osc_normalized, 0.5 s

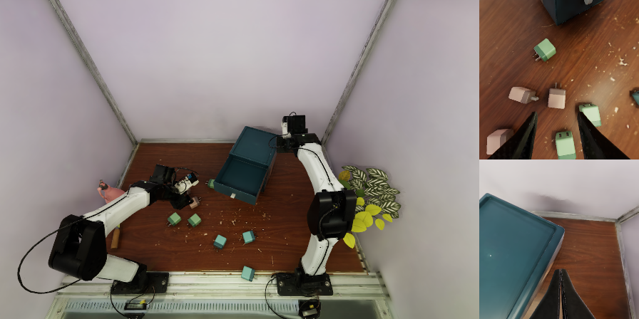R 508 -258 245, 67 5 -74, 8 -100 1, 0. L 319 167 103, 35 -40 -84, -78 -62 -3, 58. Camera -113 -58 898, 63 0 -77, 1 -100 1

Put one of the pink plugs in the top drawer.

[0.062, 0.011, 0.109, 0.005, -0.105, 0.001, 1.00, 0.081, 0.009, -0.188, 0.021, 0.028, 0.068, -0.19]
